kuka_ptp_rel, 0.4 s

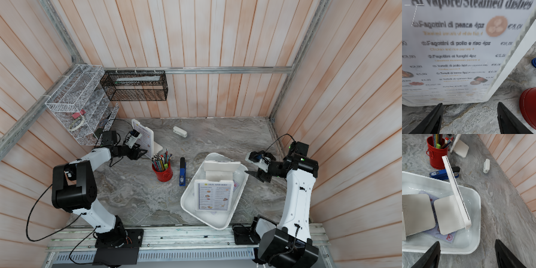R joints -27 62 65 -78 -53 -94, 225 -269 253, 50 64 -58, 87 -40 29, 66. L joints 10 99 60 -16 38 36, 419 271 101, 54 -53 -66, -65 -75 7, 65. Camera -119 -61 883, 63 0 -77, -2 -100 -1

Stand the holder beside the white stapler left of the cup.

R: GRIP(66.5)
L: PTP_REL {A1 0.02, A2 0.02, A3 -0.11, A4 0.03, A5 0.10, A6 -0.04}
L: GRIP(66.1)
